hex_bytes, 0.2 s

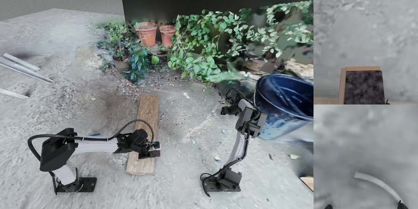R 592 807 633, 2 93 36, 100 -1 0, 60. L -9 755 282, 69 73 1, 0 2 -100, 38. Camera 823, 1 74 67, 100 -2 0

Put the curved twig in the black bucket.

8008008008068047F459D7B59657C481382F808B23
